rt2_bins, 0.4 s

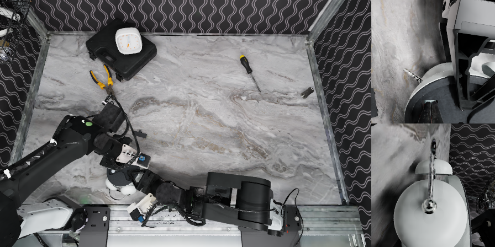R 130 127 48, 44 84 -31, 11 29 95, 53. L 175 143 75, -12 -32 -94, -94 33 0, 4. Camera 0 -28 852, 37 -1 -93, 0 -100 1

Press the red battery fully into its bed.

0 128 129 129 127 127 127 219 135 130 148 127 124 136 245
